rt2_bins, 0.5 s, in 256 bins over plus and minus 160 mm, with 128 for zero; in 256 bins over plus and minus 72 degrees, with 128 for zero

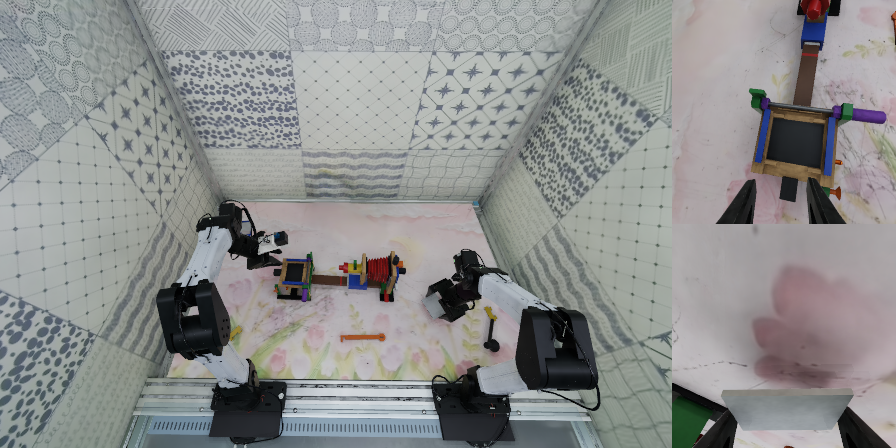R 254 -259 44, 10 29 -95, -87 -44 -22, 69. L 349 250 178, 18 -61 -77, -98 -13 -13, 37. Camera -95 65 906, 62 1 -78, 1 -100 0

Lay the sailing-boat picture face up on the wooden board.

0 206 161 191 135 81 139 174 109 52 182 112 94 97 40
